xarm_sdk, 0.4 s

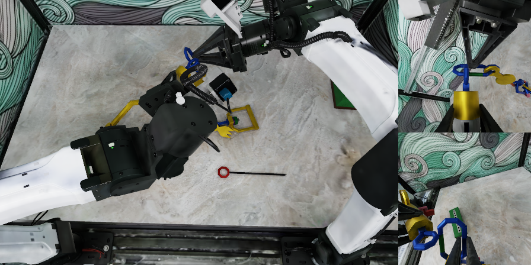R 363 -4 291, -8 94 -34, 96 -2 -28, 6. L 289 37 300, 96 -2 -27, -24 -53 -81, 28. Camera -2 -18 698, 42 3 -91, 2 -100 -2
right.set_servo_cartesian([363.4, -3.7, 290.5, -140.9, -64.1, 52.5])
right.set_gripper_position(52)
left.set_servo_cartesian([289.1, 37.3, 300.3, -108.3, -31.0, -81.3])
left.set_gripper_position(261)

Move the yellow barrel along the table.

right.set_servo_cartesian([364.5, -2.4, 294.3, -141.5, -65.4, 53.5])
right.set_gripper_position(0)
left.set_servo_cartesian([281.9, 41.2, 295.5, -108.6, -28.4, -81.5])
left.set_gripper_position(0)
